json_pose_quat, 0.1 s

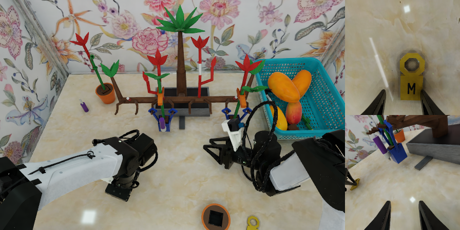R 355 -79 54, 47 85 -24, 75 -53 -40, 35. L 217 204 21, 4 26 -96, 96 -28 -4, 49. Camera -2 -1 710, 59 7 -80, 4 -100 -5
{"right": {"position": [0.355, -0.079, 0.054], "rotation": [0.418, -0.747, -0.247, -0.453], "gripper": 0.035}, "left": {"position": [0.217, 0.204, 0.021], "rotation": [0.096, -0.795, -0.592, -0.095], "gripper": 0.049}}

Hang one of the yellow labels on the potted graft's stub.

{"left": {"position": [0.222, 0.202, 0.015], "rotation": [0.085, -0.795, -0.592, -0.100], "gripper": 0.050}}
